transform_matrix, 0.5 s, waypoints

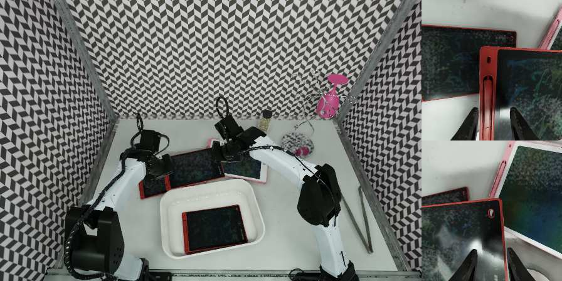R 409 52 129, 32 37 -87, 18 -93 -32, 33. L 352 245 125, 39 -16 -90, 26 -92 28, 34. Camera -120 75 882, 63 0 -77, 1 -100 0
right matrix: 0.928 0.185 0.325 0.409 0.056 -0.928 0.369 0.052 0.369 -0.324 -0.871 0.129; gripper: 0.033
left matrix: 0.880 0.265 0.393 0.352 0.351 -0.922 -0.164 0.245 0.319 0.283 -0.905 0.125; gripper: 0.034

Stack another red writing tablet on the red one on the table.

right matrix: 0.909 0.288 0.302 0.424 0.104 -0.856 0.506 0.126 0.404 -0.428 -0.808 0.115
left matrix: 0.855 0.181 0.487 0.392 0.333 -0.910 -0.246 0.269 0.398 0.372 -0.838 0.113; gripper: 0.033
